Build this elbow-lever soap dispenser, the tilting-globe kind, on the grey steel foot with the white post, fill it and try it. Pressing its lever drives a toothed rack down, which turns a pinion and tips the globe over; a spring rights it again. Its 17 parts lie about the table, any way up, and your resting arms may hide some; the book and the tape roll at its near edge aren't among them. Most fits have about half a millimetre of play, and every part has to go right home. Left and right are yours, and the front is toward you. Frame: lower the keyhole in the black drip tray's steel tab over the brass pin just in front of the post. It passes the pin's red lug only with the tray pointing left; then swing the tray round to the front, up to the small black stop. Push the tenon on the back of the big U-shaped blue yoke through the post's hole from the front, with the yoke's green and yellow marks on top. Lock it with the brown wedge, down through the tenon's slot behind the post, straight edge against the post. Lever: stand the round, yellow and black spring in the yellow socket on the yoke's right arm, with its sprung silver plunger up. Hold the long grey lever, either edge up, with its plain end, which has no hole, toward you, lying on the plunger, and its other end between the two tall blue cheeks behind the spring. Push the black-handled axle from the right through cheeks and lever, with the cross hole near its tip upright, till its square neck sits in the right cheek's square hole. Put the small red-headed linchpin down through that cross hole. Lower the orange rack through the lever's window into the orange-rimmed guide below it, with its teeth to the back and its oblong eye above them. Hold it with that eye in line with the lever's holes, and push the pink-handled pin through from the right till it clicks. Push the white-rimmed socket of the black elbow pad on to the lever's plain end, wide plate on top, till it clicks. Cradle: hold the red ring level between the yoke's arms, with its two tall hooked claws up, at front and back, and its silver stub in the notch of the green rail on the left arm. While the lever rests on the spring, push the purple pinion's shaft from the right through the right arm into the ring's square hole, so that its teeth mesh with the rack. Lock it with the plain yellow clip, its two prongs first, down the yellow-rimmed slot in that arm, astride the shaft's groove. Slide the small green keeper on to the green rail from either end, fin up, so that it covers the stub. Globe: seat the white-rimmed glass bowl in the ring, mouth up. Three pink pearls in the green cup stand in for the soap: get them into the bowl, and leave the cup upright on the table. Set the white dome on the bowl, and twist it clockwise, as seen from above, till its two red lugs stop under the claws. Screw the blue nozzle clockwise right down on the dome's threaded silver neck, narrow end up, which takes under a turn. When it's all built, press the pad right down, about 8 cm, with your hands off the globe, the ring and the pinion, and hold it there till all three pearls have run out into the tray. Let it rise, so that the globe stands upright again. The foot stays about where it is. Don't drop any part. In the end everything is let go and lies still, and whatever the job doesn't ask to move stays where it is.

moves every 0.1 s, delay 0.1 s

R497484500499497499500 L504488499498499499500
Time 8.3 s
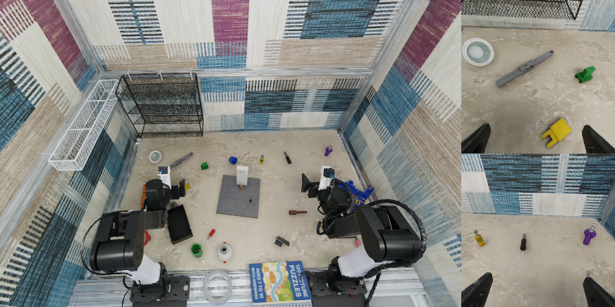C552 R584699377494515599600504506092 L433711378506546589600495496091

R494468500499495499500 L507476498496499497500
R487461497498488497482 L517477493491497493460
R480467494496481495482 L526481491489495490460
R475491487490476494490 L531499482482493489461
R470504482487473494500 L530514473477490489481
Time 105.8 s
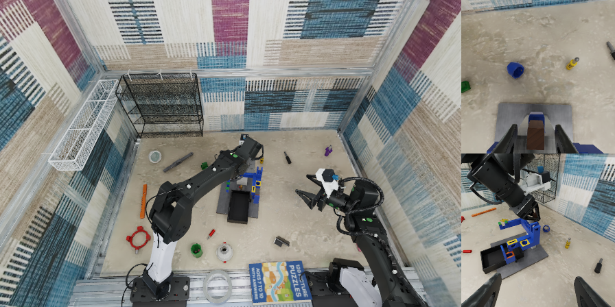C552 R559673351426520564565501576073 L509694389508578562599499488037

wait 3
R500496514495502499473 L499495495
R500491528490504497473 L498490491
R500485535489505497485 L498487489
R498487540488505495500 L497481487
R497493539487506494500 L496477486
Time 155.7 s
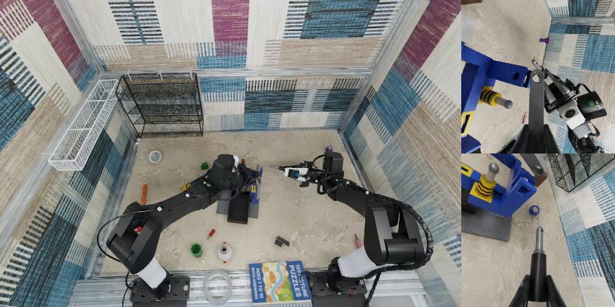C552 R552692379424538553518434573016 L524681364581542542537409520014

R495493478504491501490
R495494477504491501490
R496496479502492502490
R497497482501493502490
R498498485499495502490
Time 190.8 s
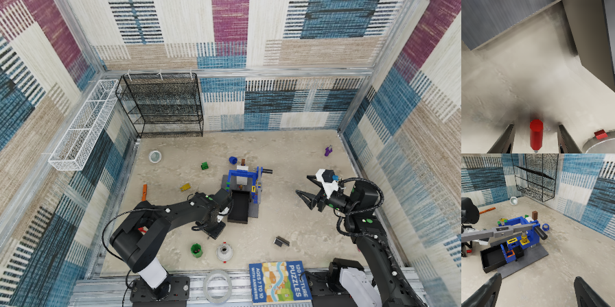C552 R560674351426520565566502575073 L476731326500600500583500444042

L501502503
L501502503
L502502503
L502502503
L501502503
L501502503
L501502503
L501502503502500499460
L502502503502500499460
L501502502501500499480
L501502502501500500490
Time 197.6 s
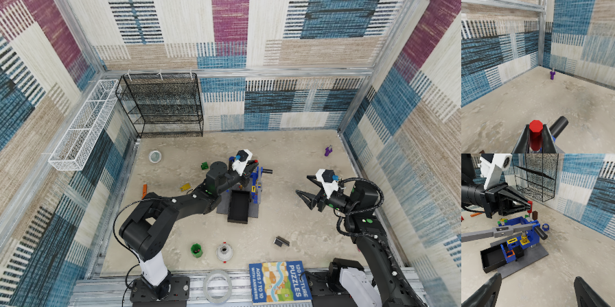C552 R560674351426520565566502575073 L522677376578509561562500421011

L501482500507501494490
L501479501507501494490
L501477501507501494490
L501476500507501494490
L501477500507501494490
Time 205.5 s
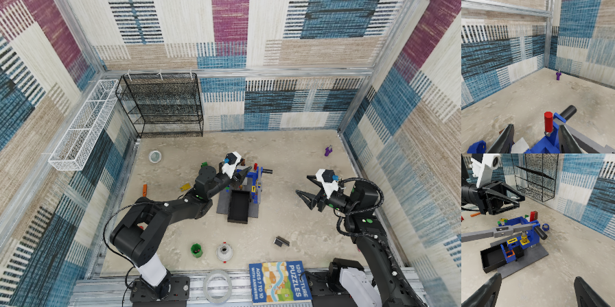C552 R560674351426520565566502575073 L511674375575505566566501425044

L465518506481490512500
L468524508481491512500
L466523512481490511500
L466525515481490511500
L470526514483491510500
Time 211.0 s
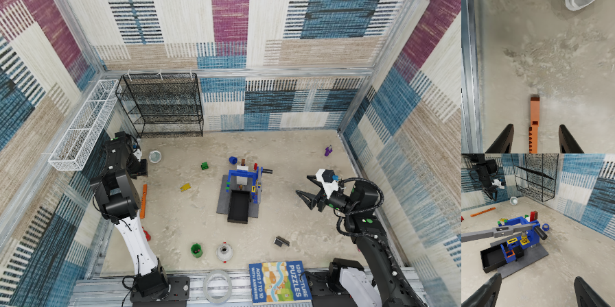C552 R560674351426520565566502575073 L395717383498600508598500518044

L505504489495500498500
L503499494
L502498498
L501498500
L500497501
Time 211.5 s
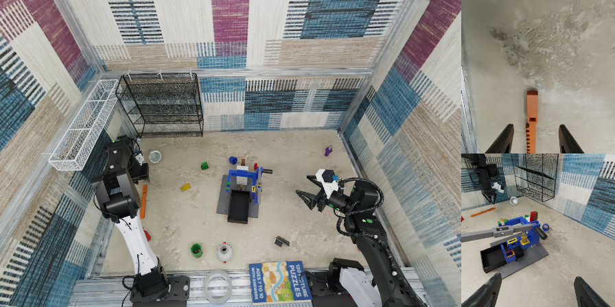C552 R560674351426520565566502575073 L396719379501600501598499518044

L500497501
L500497502
L500497501
L500497502
L500497502
L500497502
L500497501
L500497501
L500497501
L500497501
L500497501
L500497501
L500498501
L497506501500500501500
L496514501
L495519501498500501500
L496516501
L496513501
L497513501
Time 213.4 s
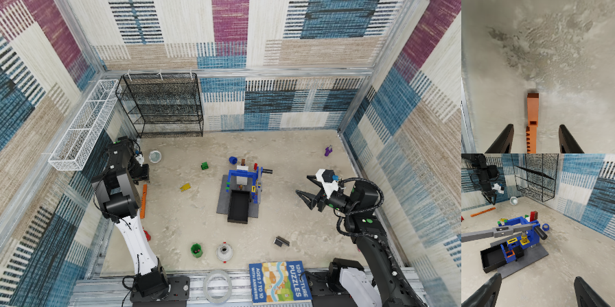C552 R560674351426520565566502575073 L396721379500600501598500518044

L497518500
L498521500
L498524499
L498523498497500500500
L498524498497500500500
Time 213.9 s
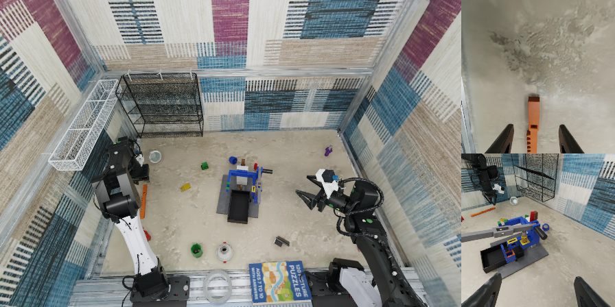C552 R560674351426520565566502575073 L395722380499600503598500518044

L498525498497500500500
L498526498497500500500
L499526498496500499500
L499523499496500499500
L499521499496500499500
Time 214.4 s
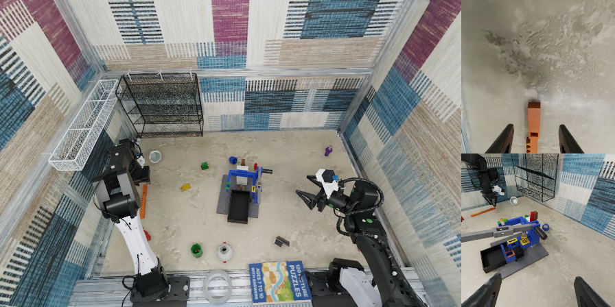C552 R560674351426520565566502575073 L395725380499600503598501518044

L499520498496500499500
L499519498497500499500
L499518498497500499500
L499518498496500499500
L500517497496500499500
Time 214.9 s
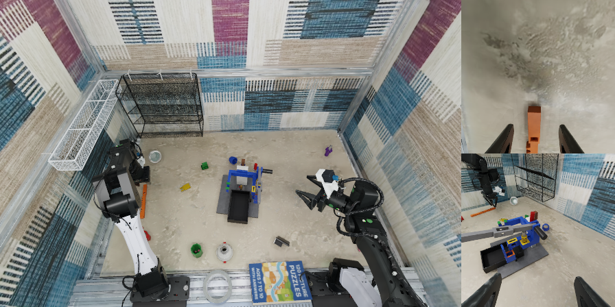C552 R560674351426520565566502575073 L395727380499600502598501518044

L499511497
L499503499
L499498501
L499497501
L499497500
L499497501
L499497501
L499497501
L499498501
L499498502
L499498501
L499498501
L499498501
L499498501
L499498501
L500498501
L499498501
L499498501
L500498501
L499498501
L500498501501500500460
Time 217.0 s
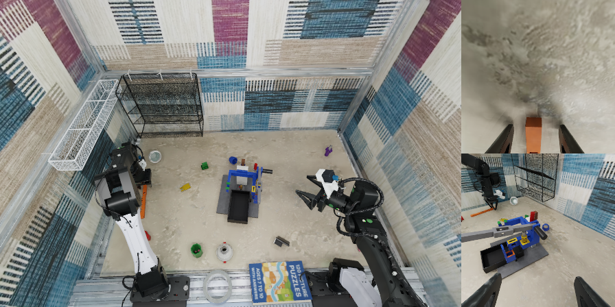C552 R560674351426520565566502575073 L395730379500600499598501518044

L500498501501500500460
L500498501501500500477
L500498500500500500487
L500498500500500500487
L500498500500500500487
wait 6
R512500490500505497500 L500492500
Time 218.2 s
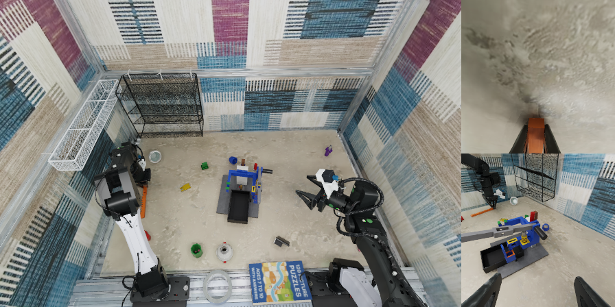C552 R560674351426520565566502575073 L395730379499600500598501518014

R524499481499511494500 L500485501
R524500480498511493500 L500485500
R527508480495513492471 L504483501501501499490
R530516481492515491471 L508482501502501498490
R539525484489519490484 L514480506504502497490
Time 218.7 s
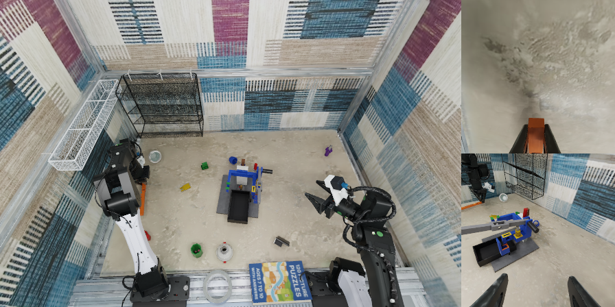C552 R568671344437523574575494566053 L394726381499600501598501518014

R541527487489519489500 L519479513507503496490
R529522492490513492500 L520484513507504496490
R529523492490512492500 L527484517509505494490
R532523491491513492500 L534482521511506492490
R531520493492512492500 L532484521511506493490
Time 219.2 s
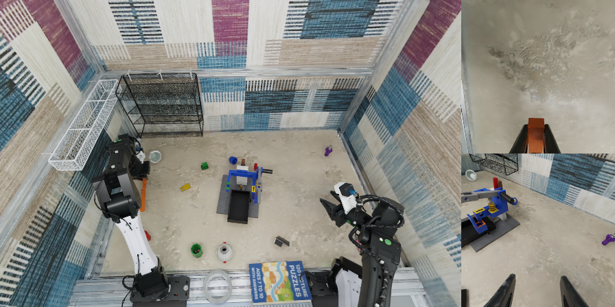C552 R583680340460538584588490547045 L399719385502600510599496515014

R531521491491511493500 L535481523513507492490
R530522489490510493500 L537479524514507491490
R532521488490511493500 L539480524514507491490
R532522485489511494500 L543479524515508490490
R532522483488511494500 L545479523515509489490
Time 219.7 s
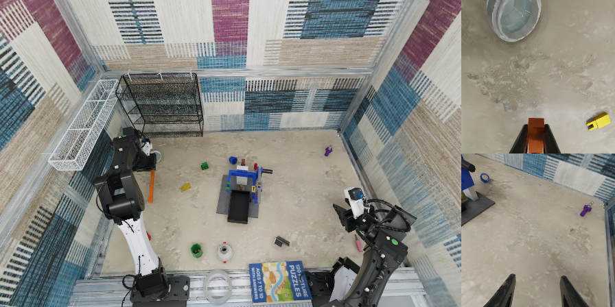C552 R595686337477548585593487533045 L408711392509597524599489507014

R532522481488511495500 L544480521514509489490
R530523477487510496500 L544479520514509489490
R528524474487509497500 L545478518514510488490
R527524473487509497500 L545477517514510488490
R523524469487508499500 L546475515514510488490
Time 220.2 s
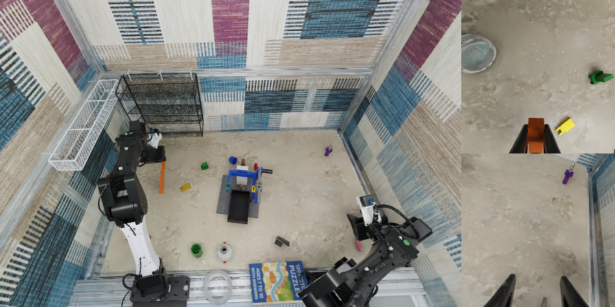C552 R611695329496561579597485517045 L423701400523589539597478493014

R520524466487507500500 L546474514515511488490
R518524464487507502500 L547474513515511488490
R508517475490503502500 L536481510511509490490
R503516473491502504500 L535480509511509491490
R501517469492503505500 L537478508512510490490
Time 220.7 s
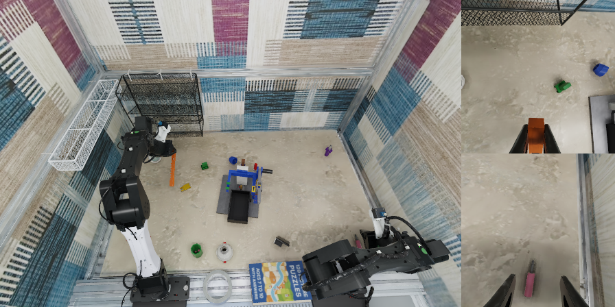C552 R619703319505571571599485507045 L434692403534582547594472481014

R504520460491507507500 L543473507513512489490
R496523461492505510500 L548468505515514488490
R489522464494503511500 L550466504515515488490
R485520469495502511500 L547468502515514488490
R483520484497500510500 L546468500514514488490
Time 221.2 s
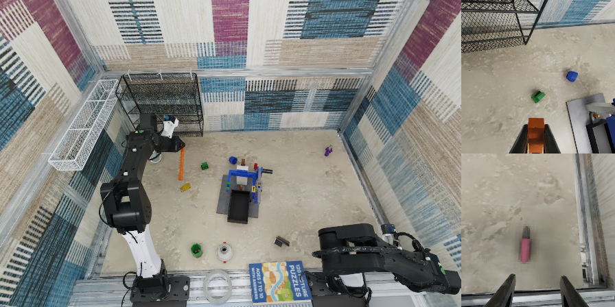C552 R624711302510578562599492494045 L448681405548570553587466465014

R481520499499498508500 L546467497514515488490
R481520508500497507500 L545467497514515488490
R485515507501499507500 L545466494515516488490
R489508504501501506500 L546466491515517488490
R490505502501502507500 L543467490514516489490
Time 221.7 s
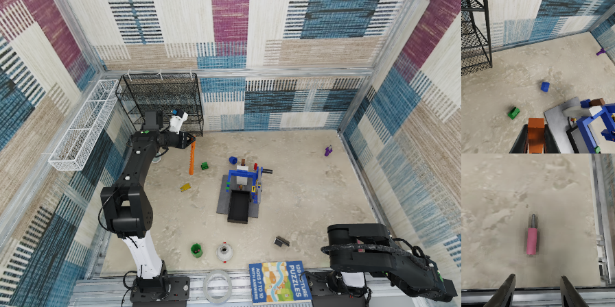C552 R623716302507579561600493497045 L461671403562557554578463449014

R487504502501501508500 L543465487514517489490
R486504503501501508500 L543465485514517489490
R486504503501501508500 L541467484513517489490
R486504503501501508500 L541467481514518489490
R489502502501501507500 L540467478514519489490
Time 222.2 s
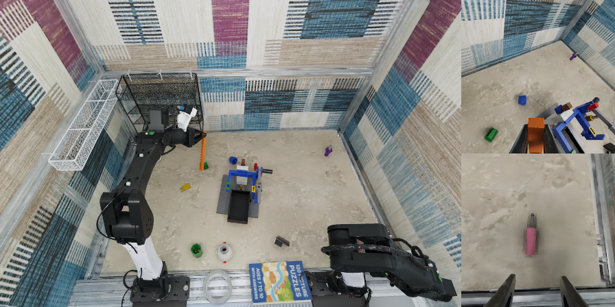C552 R622717302506579561600495496045 L473660399574545550566464434014

R492501501501501505500 L537469478513518490490
R496500500 L537468475514519490490
R498500500 L537467472514519490490
L534471472513518490490
L533471469513519490490
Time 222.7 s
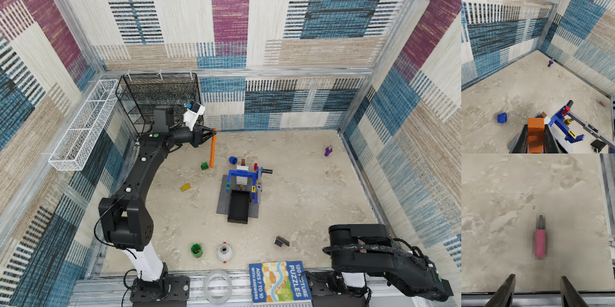C552 R619717303502578562600500496045 L484649391585532542551468420014

L532471467514520490490
L530474469513519491490
L529474465513520491490
L528475462513521492490
L525479464512519492490
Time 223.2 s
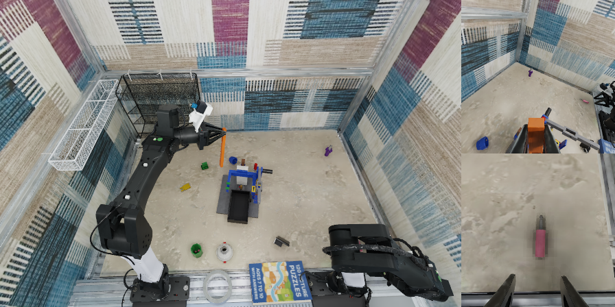C552 R619717303502578562600500496045 L493640381594520529533475409014

L524480460513520492490
L523482457513521492490
L520485462512519493490
L518488463512519494490
L515493466511517494490
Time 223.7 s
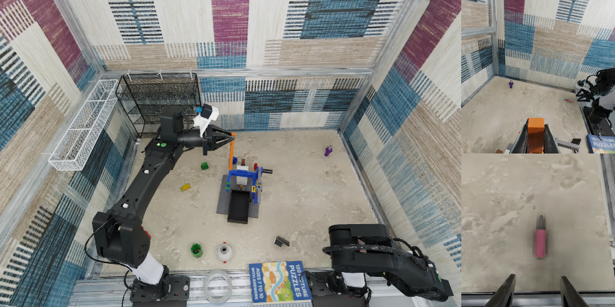C552 R619717303502578562600501496045 L500632369599510512513485402014

L513498468509516495490
L512499471509515496490
L509499478507512497490
L508500481507510497490
L507502482507509497490
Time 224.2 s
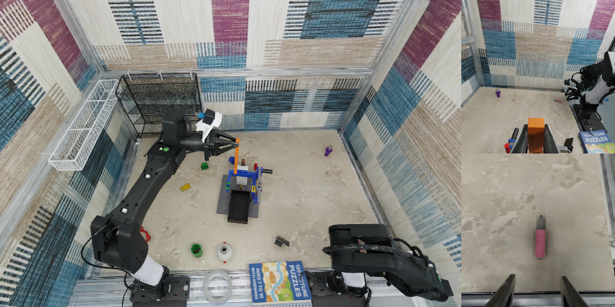C552 R619717303502578562600501496045 L504629360600505500500492400014

L507503482506509497490
L507503483506509497490
L506503483506509497490
L506503483505509498490
L506503485504508498490
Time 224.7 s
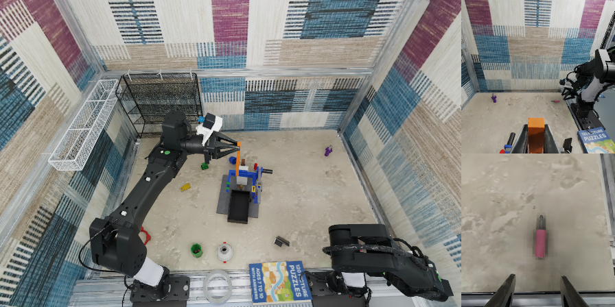C552 R619717303502578562600501496045 L504629356600503495495497400014

L506503488503507498490
L505504491503506499490
L505505493502505499490
L504505494502505499490
L504505494501505499490
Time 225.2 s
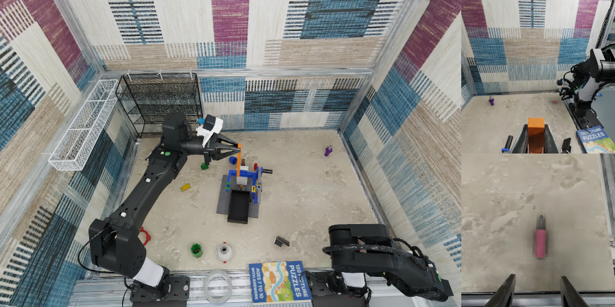C552 R619717303502578562600501496045 L505629354600503492492499400014

L504505495501504499490
L503505497
L501503500
L500502501
L500502502
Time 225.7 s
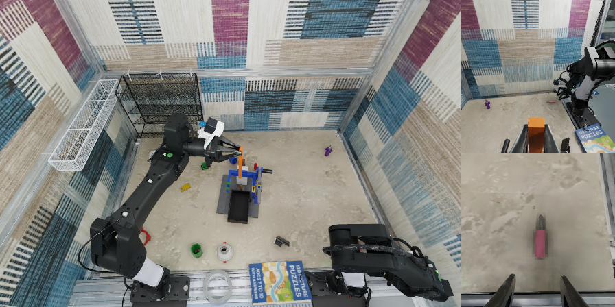C552 R619717303502578562600500496045 L506629352599502488488501401014

L500502502
L500503502
L500503502
L500503502
L500501502
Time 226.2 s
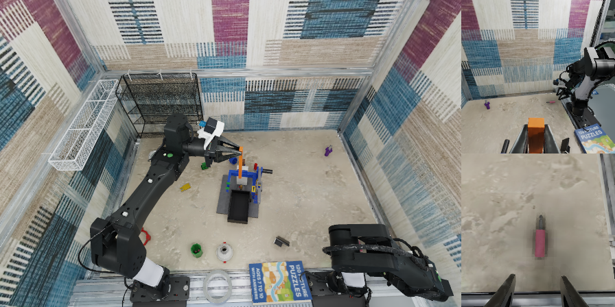C552 R619717303502578562600500496045 L506629352599501488488501401014

L500501502
L500501502
L500501502
L500501502
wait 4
R501506505
R501512510500499499500
R502517514
R505516514
R509511511
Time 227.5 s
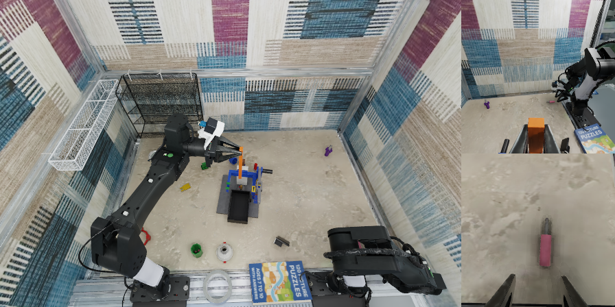C552 R618722305500579562600501499045 L506630352599502488488501401014

R510505506501503498500
R508501503501503499500
R506503505
R504506507
R503508508
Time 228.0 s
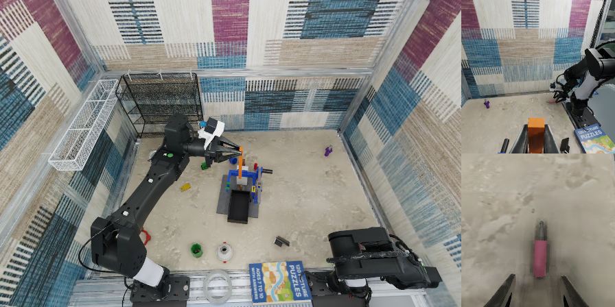C552 R619725308502579561600500498045 L506630352599502488488500401014

R503505506
R505504506
R505504506
R504506507
R504506507
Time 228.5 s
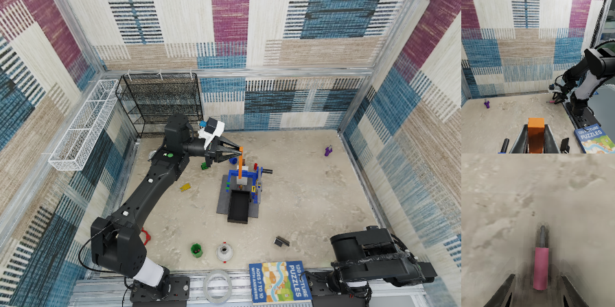C552 R619727309501579561600500498045 L506630352599502488488500401014

R504504506
R505501504
R504501502
R503501501
R503501501
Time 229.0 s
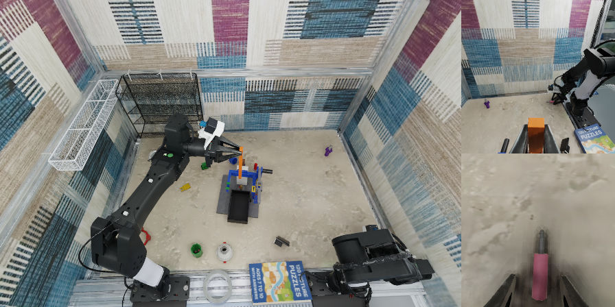C552 R620728311502579562600500497045 L506630352599502488488500401014

R503501501
R502501501
hold
hold
hold
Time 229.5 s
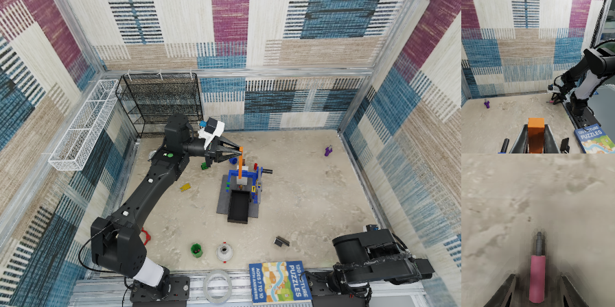C552 R620728311503578562600500496045 L506630352599502488488500401014

hold
R500501499499500500460
R500501499499500500460
R501501498499500500478
R501501498499500499488
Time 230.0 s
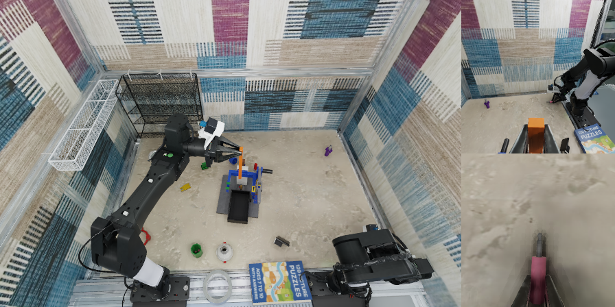C552 R620728311502578563600501496013 L506630352599502488488500401014

R501501498499500499488
R501501498499500499488
R501501498
R501501498
R501501498
R501501498
R501501498
R501501498
R501501498
R501501498
R501495498 L514493501
R502489498 L527486503
R503486498 L531484503
R501479500 L536494503
R499474501500499500490 L538505505497498501490
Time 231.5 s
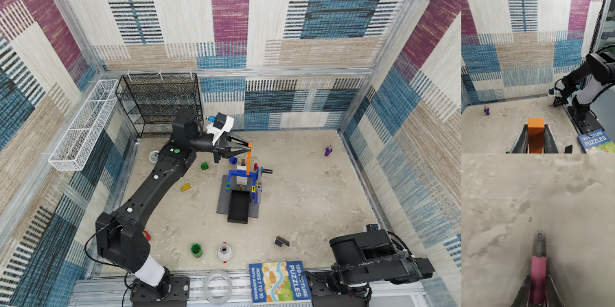C552 R620727311503579562600499496013 L513625353599501486486503401014

R497475501 L534510505497498501490
R486471504500495502490 L522519505498498501490
R475467506500492503490 L509524505
R471465507500491503490 L502525502
R466464507501489503490 L500528500
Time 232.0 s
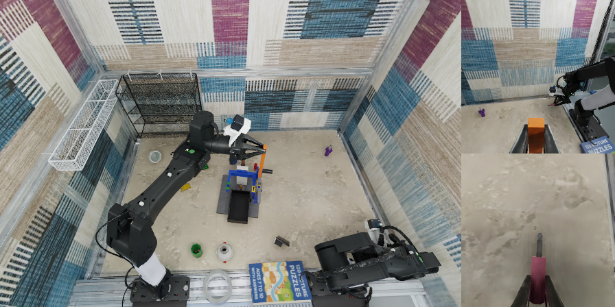C552 R618717312502579562600496501013 L523631354599503487487499401014

R461466507500487505490 L499523499
R461468507500487505490 L499517497503499498490
R464466509500483504490 L498510497503499498490
R466465511500481504490 L498504497503499498490
R470463514500478503490 L498498497503500498490
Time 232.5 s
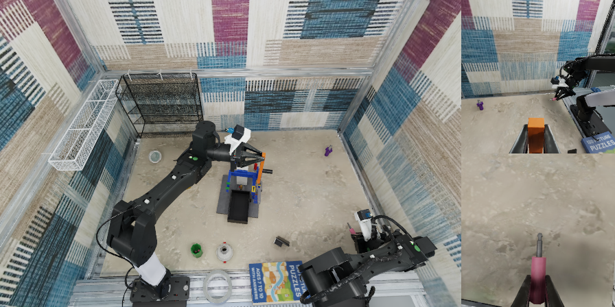C552 R606704317489579561597496524013 L524640354599503488488498401014

R474463515500478503490 L498498496
R477466516500478504490 L498499496
R479467517500479503490 L498500496
R478469519500478503490 L498500496
R478468520501478502490 L498498496
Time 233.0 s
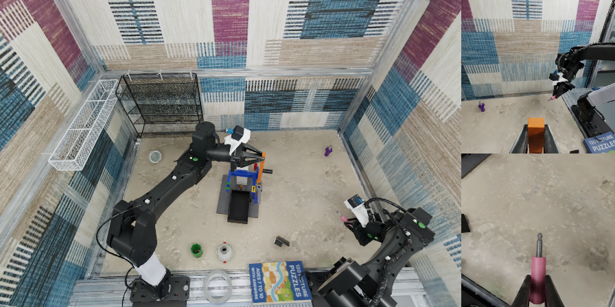C552 R598693324470578554586497551013 L524640354599502488488499401014

R478470522500478502490 L498496497
R478472523500479502490 L499495497
R475474524501479502490 L499496498
R473475524500479502490
R469475524501479501490
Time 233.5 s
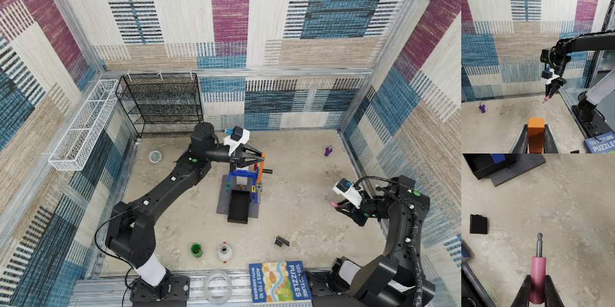C552 R589685335453578540564499577013 L523639353599502488488501401014

R468476524501479501490
R478483514500487502490
R477485513500488502490
R473485512499486502490
R473484512500487501490
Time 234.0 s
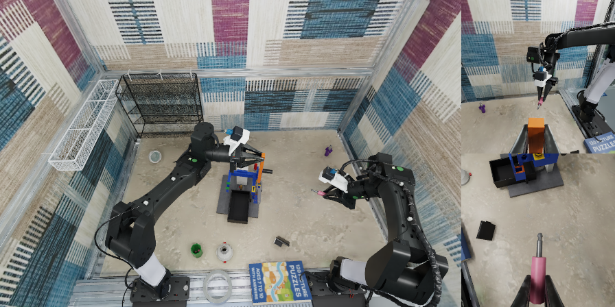C552 R576680345443578526539499592013 L523639353599502488488501401014

R475486510500488501490
R479487506500491501490
R479487506500491501490
R482489505499492502490
R488490502499495502490
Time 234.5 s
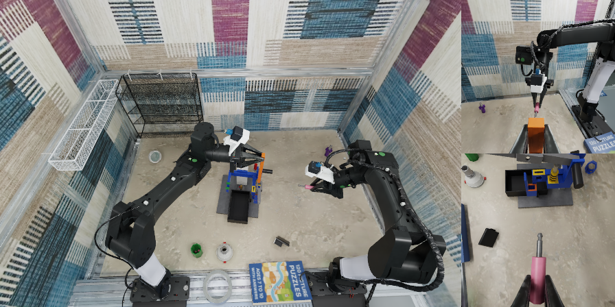C552 R567678350439578516524498597013 L523639353599502488488501401014

R490491501499496501490
R490490500500496501490
R489490500500496501490
R490491500500497501490
R491491500499497501490
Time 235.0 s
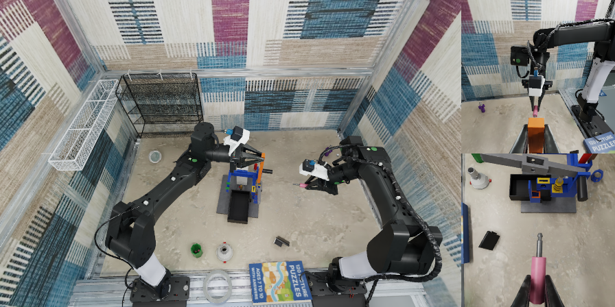C552 R563677351438578512518499598013 L523639353599502488488501401014

R491491501500497501490
R494491501
R496492499
R499491499
R499491499
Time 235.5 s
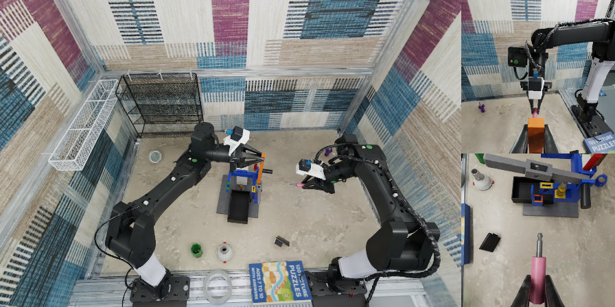C552 R561677351438578510515499599013 L523639353599502488488500401014

R499491499
R499491499
R499493499
R499496498
R499498498
hold
